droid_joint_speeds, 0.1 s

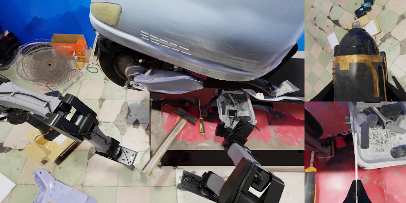R joints -14 77 24 10 -14 -17, 327 -263 62, 74 7 -67, 13 -99 3, 3. L joints 93 92 96 -61 1 40, -20 630 261, -2 53 -85, 79 -51 -34, 65. Camera -83 -2 812, 48 17 -86, 34 -94 0

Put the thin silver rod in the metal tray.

[-0.13, 0.59, 0.37, 0.27, 0.03, -0.39, 1.00, -0.03, -0.01, -0.03, 0.02, -0.04, -0.01, 0.74]
